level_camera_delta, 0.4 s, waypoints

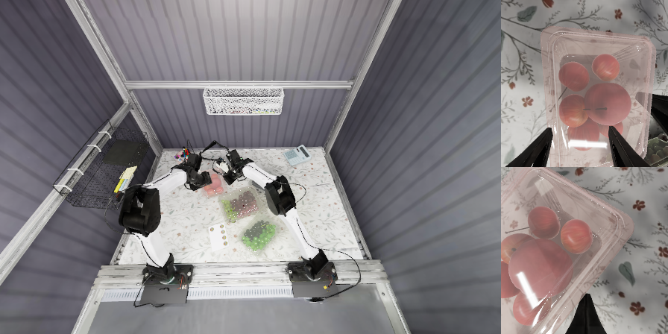R -142 844 597, -54 82 21, 55 15 82, 0. L -247 809 542, 15 91 38, 92 -28 29, 62. Camera 889, 0 78 63, 100 0 0

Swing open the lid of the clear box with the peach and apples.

R500499501500500500500 L502495504501500500499
